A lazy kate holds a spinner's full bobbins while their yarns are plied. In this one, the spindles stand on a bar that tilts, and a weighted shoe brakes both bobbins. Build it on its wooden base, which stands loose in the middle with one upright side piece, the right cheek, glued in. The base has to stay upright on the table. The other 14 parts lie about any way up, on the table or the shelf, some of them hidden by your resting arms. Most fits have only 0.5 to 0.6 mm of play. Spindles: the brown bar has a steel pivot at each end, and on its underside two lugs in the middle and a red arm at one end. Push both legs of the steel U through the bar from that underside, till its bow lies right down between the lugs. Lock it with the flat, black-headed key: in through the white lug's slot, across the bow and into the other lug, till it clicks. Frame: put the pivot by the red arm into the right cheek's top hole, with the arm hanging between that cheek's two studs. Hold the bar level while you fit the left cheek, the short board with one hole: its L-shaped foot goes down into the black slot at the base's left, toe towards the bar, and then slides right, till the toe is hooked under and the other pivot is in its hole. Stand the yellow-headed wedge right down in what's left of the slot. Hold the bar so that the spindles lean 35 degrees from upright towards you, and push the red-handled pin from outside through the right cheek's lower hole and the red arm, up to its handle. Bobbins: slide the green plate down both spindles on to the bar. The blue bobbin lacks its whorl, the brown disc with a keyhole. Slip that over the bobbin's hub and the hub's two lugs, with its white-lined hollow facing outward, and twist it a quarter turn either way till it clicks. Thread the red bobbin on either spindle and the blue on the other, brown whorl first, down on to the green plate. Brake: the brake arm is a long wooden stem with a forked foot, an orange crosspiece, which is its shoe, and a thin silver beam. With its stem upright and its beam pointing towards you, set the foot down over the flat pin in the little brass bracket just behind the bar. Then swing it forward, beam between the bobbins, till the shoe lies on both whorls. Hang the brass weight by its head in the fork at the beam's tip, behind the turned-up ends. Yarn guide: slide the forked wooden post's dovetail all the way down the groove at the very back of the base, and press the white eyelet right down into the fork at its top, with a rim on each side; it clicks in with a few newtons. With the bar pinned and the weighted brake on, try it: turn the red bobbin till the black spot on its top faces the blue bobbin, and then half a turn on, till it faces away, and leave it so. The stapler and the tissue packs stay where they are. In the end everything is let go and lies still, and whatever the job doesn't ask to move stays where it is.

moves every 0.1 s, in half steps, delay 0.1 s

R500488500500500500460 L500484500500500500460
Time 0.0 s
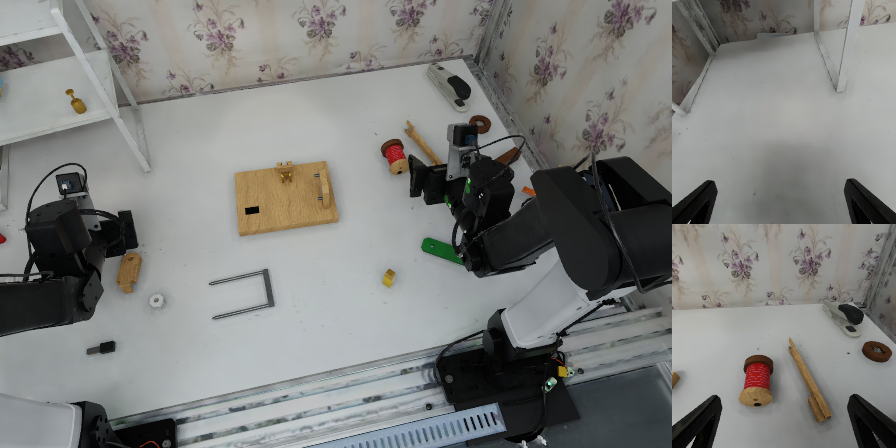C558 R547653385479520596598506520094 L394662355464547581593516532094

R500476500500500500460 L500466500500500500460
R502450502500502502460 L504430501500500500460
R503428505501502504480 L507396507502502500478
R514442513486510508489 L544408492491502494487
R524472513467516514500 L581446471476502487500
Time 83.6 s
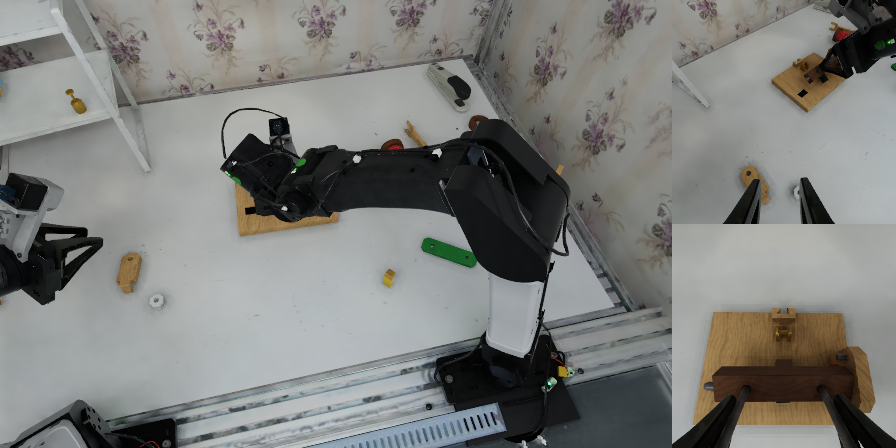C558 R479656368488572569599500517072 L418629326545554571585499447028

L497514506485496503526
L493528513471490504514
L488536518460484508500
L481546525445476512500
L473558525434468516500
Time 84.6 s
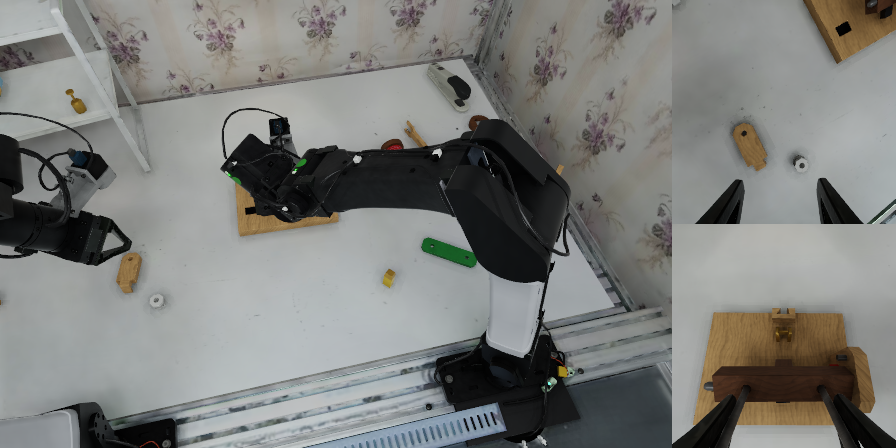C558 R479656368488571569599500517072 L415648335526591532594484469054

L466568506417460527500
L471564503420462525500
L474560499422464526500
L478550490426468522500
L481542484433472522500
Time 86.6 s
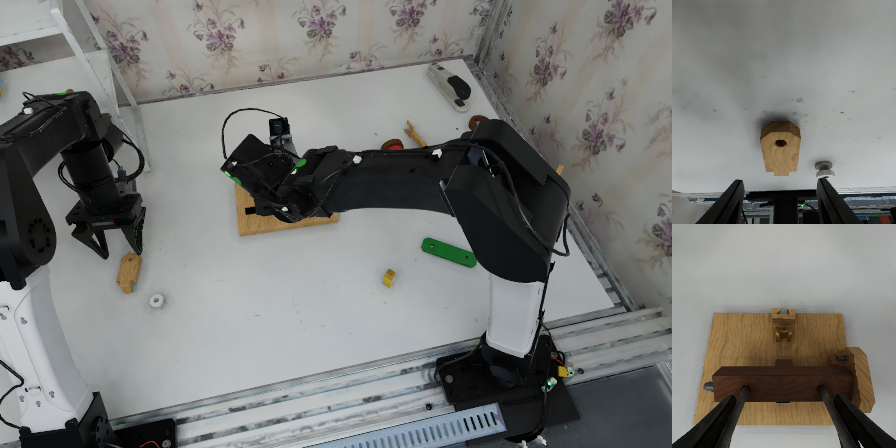C558 R479656368488571569599500517072 L408669341505591458599500512054

hold
L501510494
L500520488
L501530486
L500530492
L500524502508500502500
L499514506510502502500
L498510508510500502500
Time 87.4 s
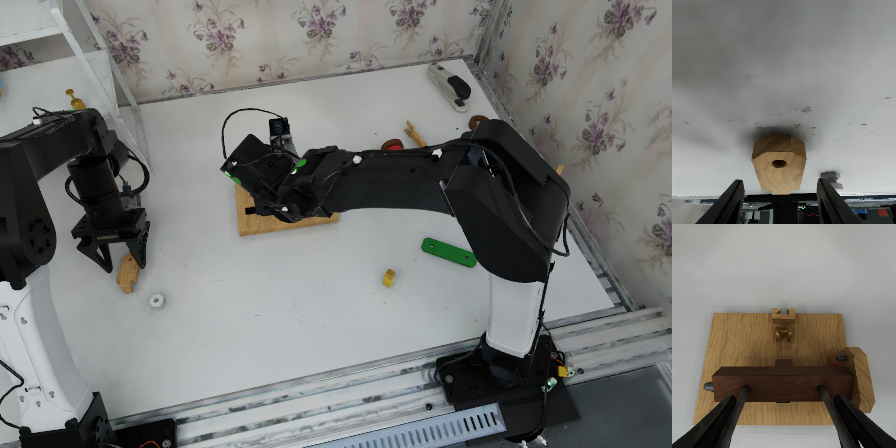C558 R479656368488571569599500517072 L409674337506589455599500512054

L499510504508500502500
L498512502508500502500
L498512500508500502500
L498512502508500502500
L498504508510500502500
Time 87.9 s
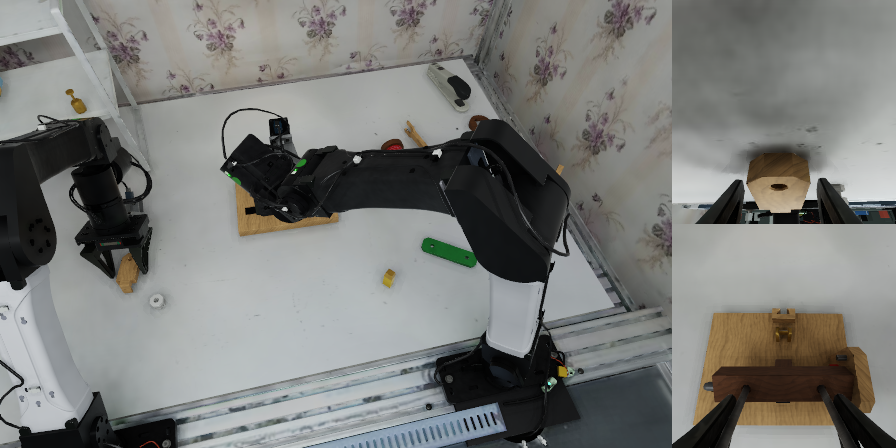C558 R479656368488571569599500517072 L409678335506589455599500512054

L498498510510500502500
L498496510510500502500
L498494508508500502500
L498494508508500502500
L498494508508500502500
L498494508508500502500
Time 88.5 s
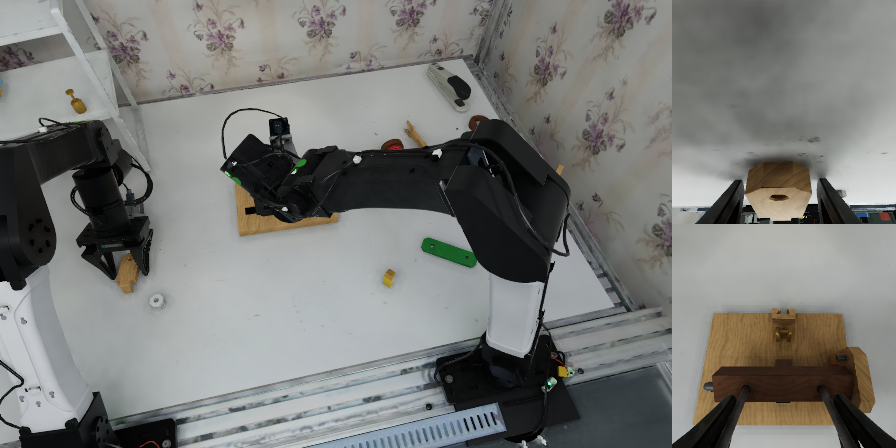C558 R479656368488571569599500517072 L409678335505589456599500512054

L499496506506500501500
L499496504
hold
hold
hold
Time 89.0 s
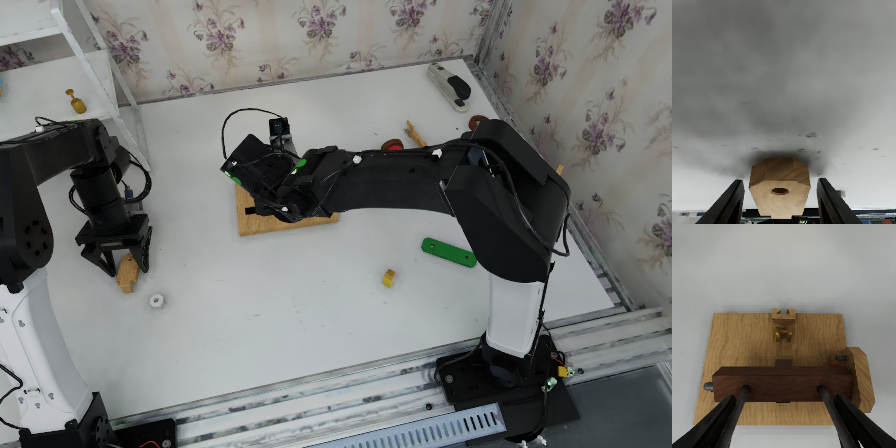C558 R479656368488571569599500517072 L409678336505591459599500512054

L500500498500500500460
L500500498500500500460
L500500498500500500465
L500500500500500500470
L500500500500500500470
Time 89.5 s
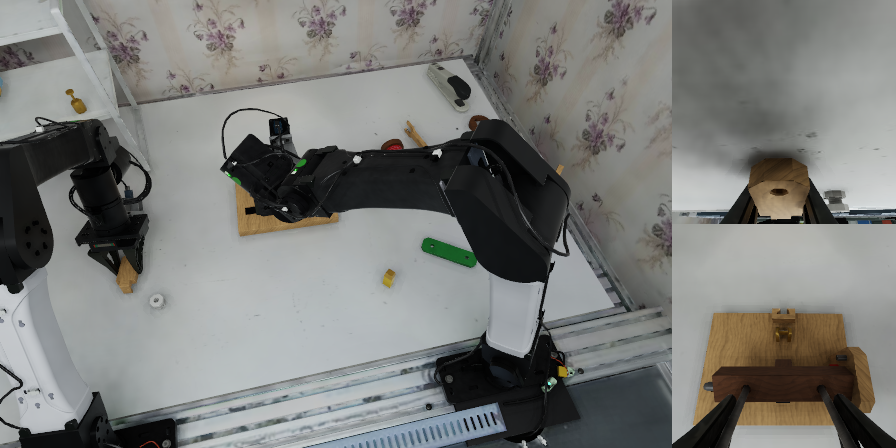C558 R479656368488571569599500517072 L409678336505591459599500512032

L500500500500500500470
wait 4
L500486500
L500472500
L507458505507504495490
L516446511512510490490
L534442523527520479490
L549444532537530468490
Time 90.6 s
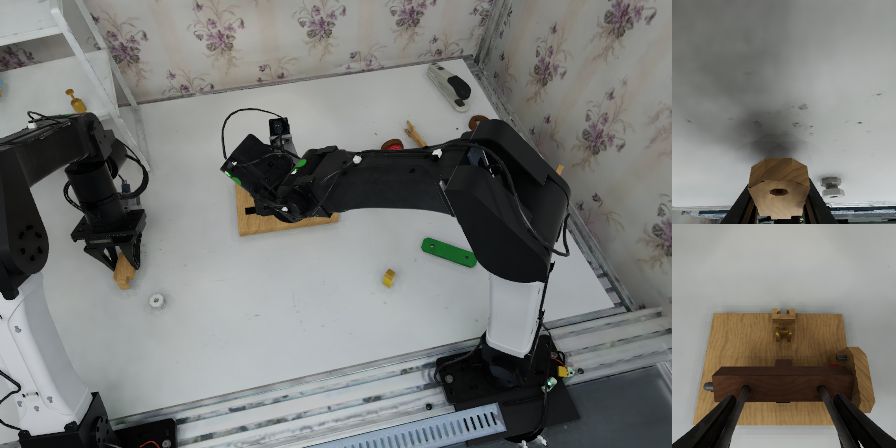C558 R479656368488571569599500517072 L409673337505593463600499510032

L563452541547538458490
L572464547554544451490
L579474554559548448490
L582476561563550447490
L584476569567550448490
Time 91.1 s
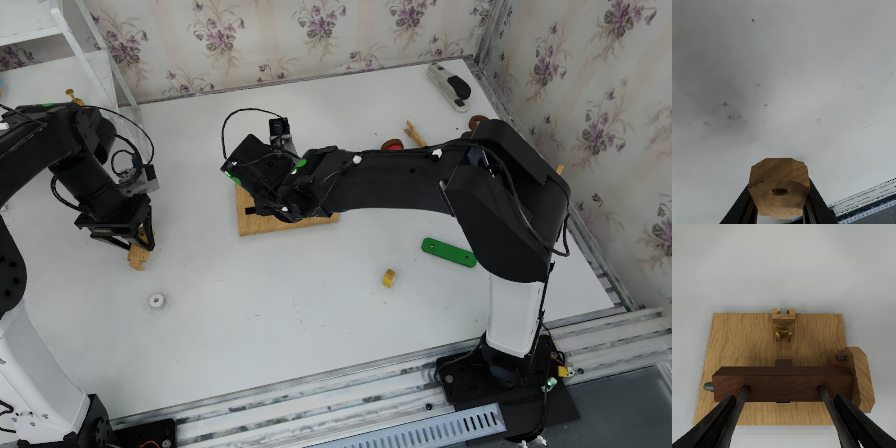C558 R479656368488571569599500517072 L420664342521597487596478485032

L586474572570552446490
L588474574572552445490
L588472574574552445490
L588470574576552445490
L589468574578554444490
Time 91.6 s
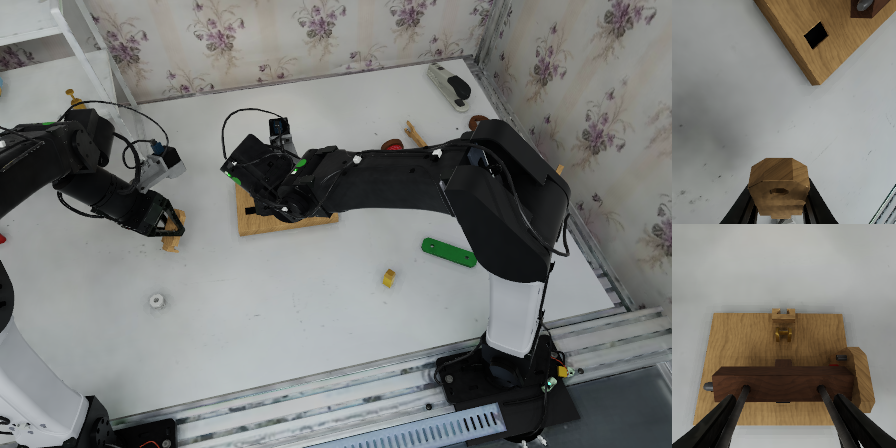C558 R479656368488571569599500517072 L435662350550586512576463447032

L589466576580554444490
L589468574580554442490
L587478568576552443490
L582488561572550445490
L572492551564546451490
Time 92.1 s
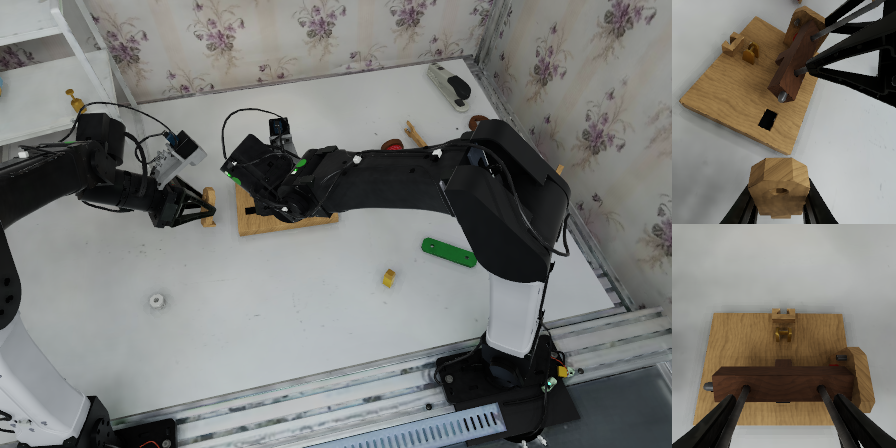C558 R479656368488571569599500517072 L447659359575562523549471418032

L562488547562542455490
L550488538554536462490
L543490533548530464490
L533488527540524471490
L528486524536520474490
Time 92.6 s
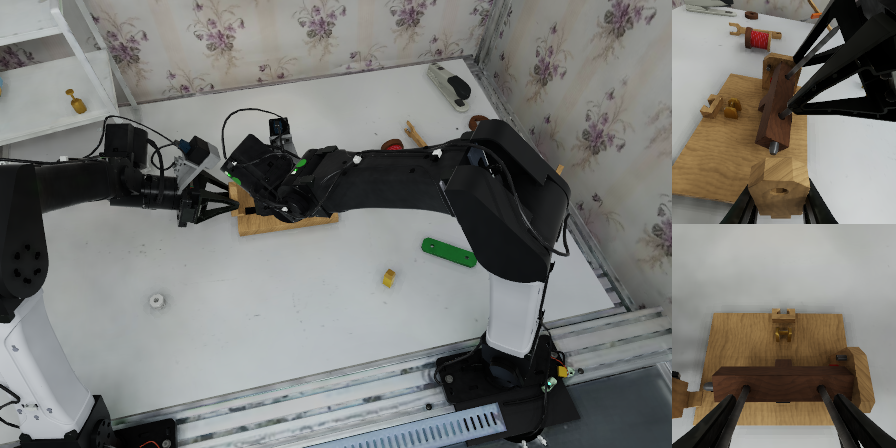C558 R479656368488571569599500517072 L457661365589540520527486405032

L522492521531518477490
L519500518526516481490
L514516513520514483490
L510524512517512487490
L506518509514510489490
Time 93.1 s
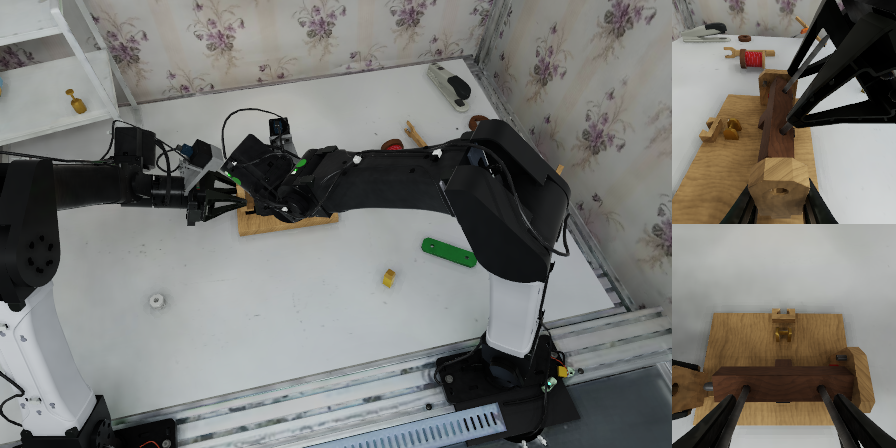C558 R479656368488571569599500517072 L460662367593532518521494402032

L506510509512508488490
L505500507512508490490
L505498507510506490490
L505502505508506489490
L505502505508506489490
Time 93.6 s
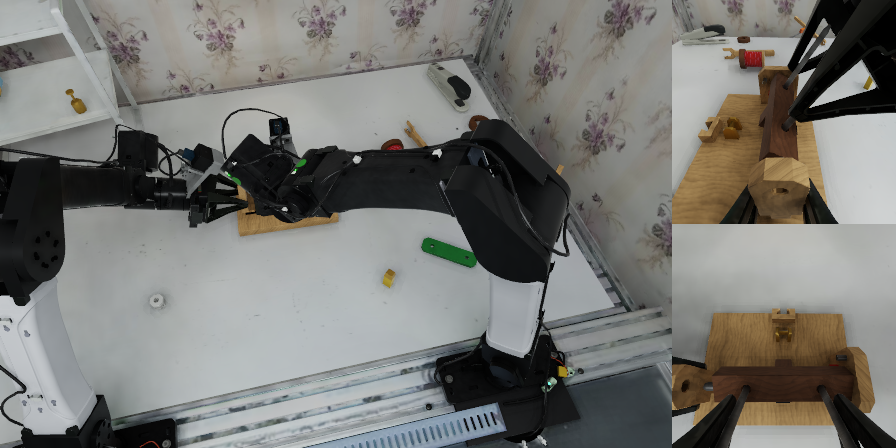C558 R479656368488571569599500517072 L460663367594530518519497402032

L504504503505506493490
L502500500503504494490
L502496502
L499492504
L499496504
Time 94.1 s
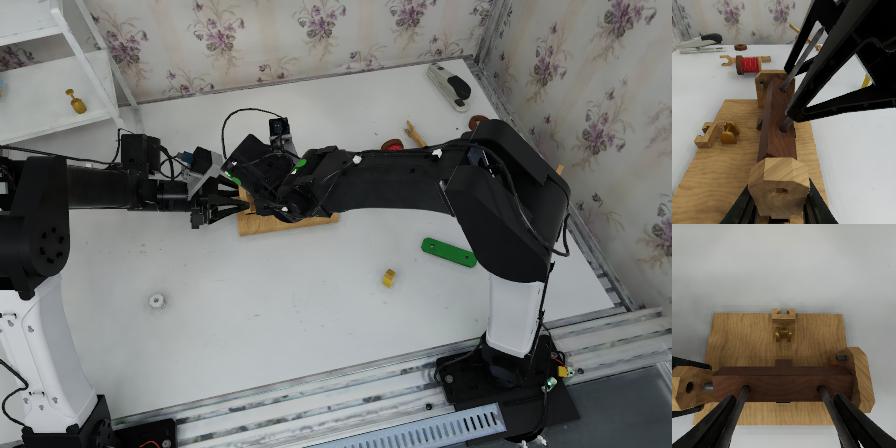C558 R479656368488571569599500517072 L461664367595526516517498401032

L499498504
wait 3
L498502500
L498504500
L498506500
L498508500
L498510500
L498512500
L498508500
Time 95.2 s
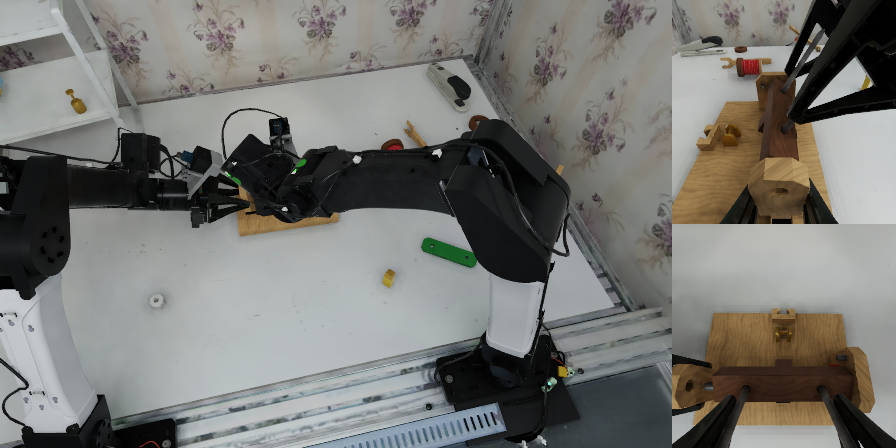C558 R479656368488571569599500517072 L461664368595526516516499401032

L498506500
L498504500
L500504498
L500504498
L498504498
L498504498
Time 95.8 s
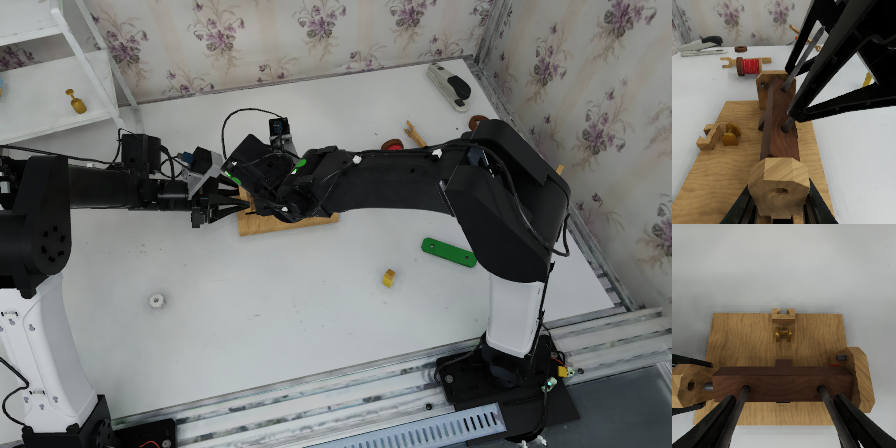C558 R479656368488571569599500517072 L461664368595525516516500401032

L498504498
L500504498
L500504498
L500504498
L500504498
L498504498
L498502498
L498500500
L498502500
L498504500
L498504498
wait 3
L498502500500498502490
hold
L498502502
L497502504
L497502504
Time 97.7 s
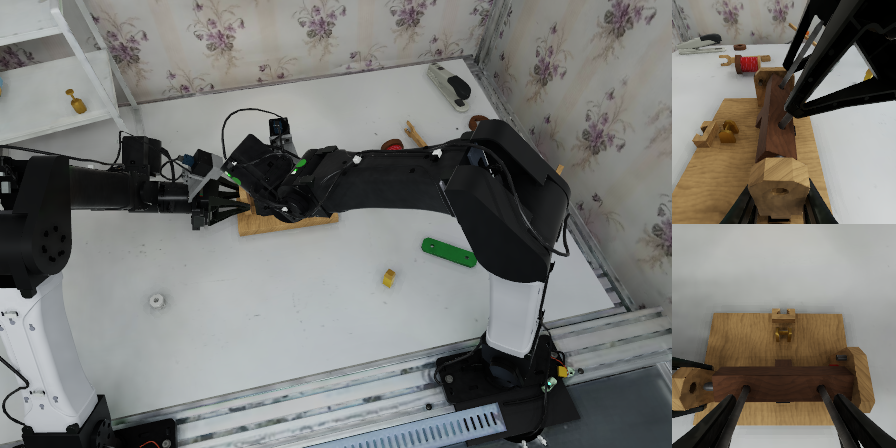C558 R479656368488571569599500517072 L461665367595526516516499401032

L498504502
L498506502
L498506502
L498506502
L498506502
L498506502
L498506502
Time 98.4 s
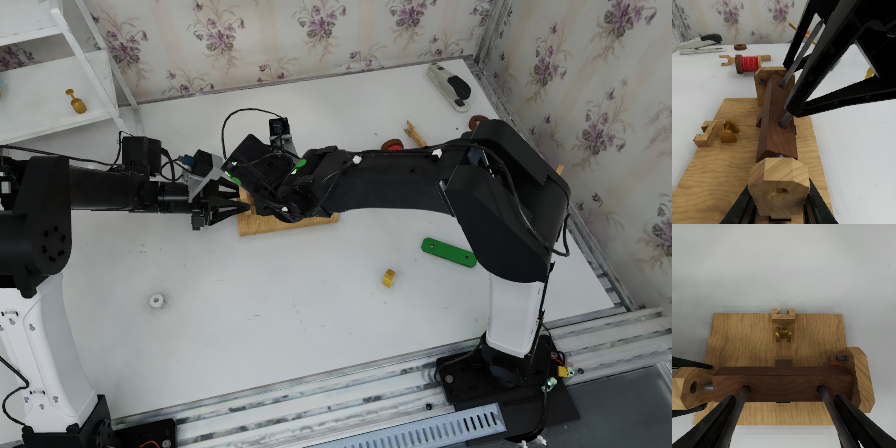C558 R479656368488571569599500517072 L461665367595526516517500401032

L498504502
hold
hold
hold
hold
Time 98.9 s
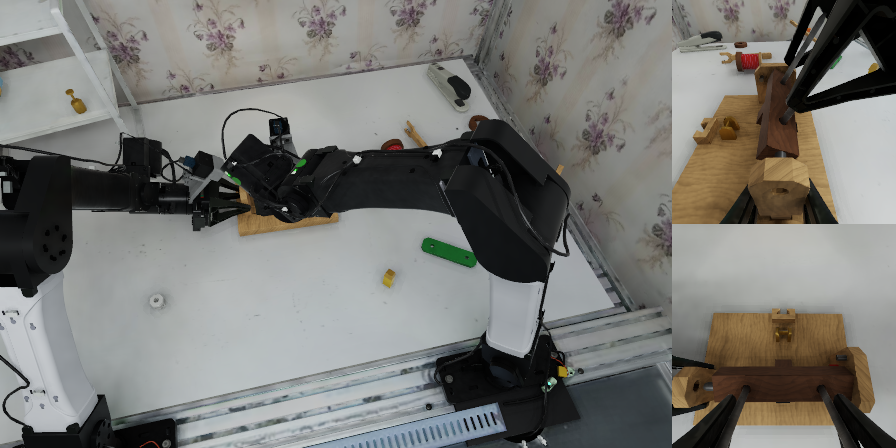C558 R479656368488571569599500517072 L460666367595527516517500401032

L500502500
L500508500
L500512500
L500514500
L500508500
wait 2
